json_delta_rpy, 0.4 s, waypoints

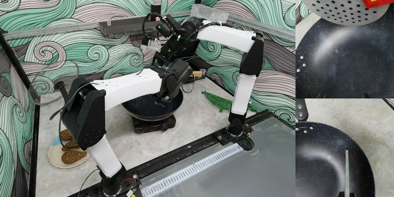R 337 -31 281, 47 38 -80, 74 -66 12, 4. L 211 24 231, 78 -13 -61, -43 -82 -38, 38. Camera -291 292 665, 70 -32 -64, -42 -91 -1

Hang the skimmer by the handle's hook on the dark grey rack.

{"right": {"position": {"x": -41.5, "y": 20.6, "z": -19.2}, "rotation": {"roll": -5.9, "pitch": 7.8, "yaw": 15.8}, "grip": 0.00}, "left": {"position": {"x": -6.3, "y": -48.8, "z": 17.3}, "rotation": {"roll": 11.7, "pitch": -18.8, "yaw": -8.5}, "grip": 0.47}}
